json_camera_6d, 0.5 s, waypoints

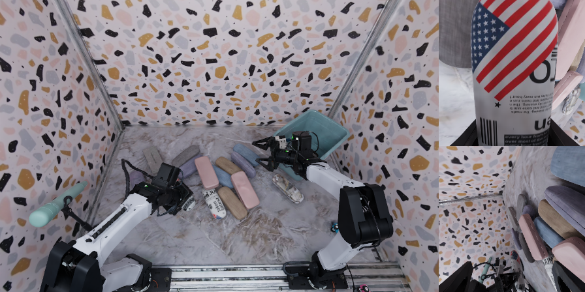R 154 25 885, -82 -14 55, 25 79 56, 88. L -128 203 824, 33 29 90, 63 -77 2, 62. Camera 878, 2 -64 -77
{"right": {"position": [0.154, 0.025, 0.885], "rotation": [0.513, -0.602, 0.612, 0.249, 0.787, 0.565], "gripper": 0.088}, "left": {"position": [-0.128, 0.203, 0.824], "rotation": [-0.700, -0.563, 0.440, 0.635, -0.772, 0.021], "gripper": 0.062}}

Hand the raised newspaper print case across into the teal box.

{"right": {"position": [0.067, 0.012, 0.867], "rotation": [0.359, -0.703, 0.614, -0.015, 0.654, 0.757], "gripper": 0.088}, "left": {"position": [-0.021, 0.079, 0.835], "rotation": [-0.460, -0.642, 0.613, 0.314, -0.763, -0.565], "gripper": 0.021}}
